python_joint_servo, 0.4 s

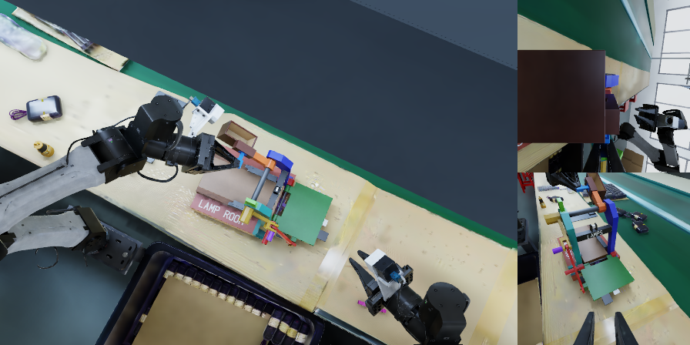R joints 27 50 34 -15 -35 -19, 209 -169 204, 37 83 -41, 91 -40 0, 20. L joints -27 69 51 -16 37 -63, 267 137 223, 31 -83 -46, 9 -46 88, 8. Camera 64 -26 1053, 24 12 -96, 45 -89 0
right.servo_j([0.472, 0.867, 0.589, -0.257, -0.608, -0.332])
right.gripper.move(0.020)
left.servo_j([-0.470, 1.210, 0.882, -0.286, 0.648, -1.096])
left.gripper.move(0.008)

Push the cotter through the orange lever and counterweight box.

right.gripper.move(0.021)
left.servo_j([-0.454, 1.232, 0.895, -0.285, 0.658, -1.084])
left.gripper.move(0.000)
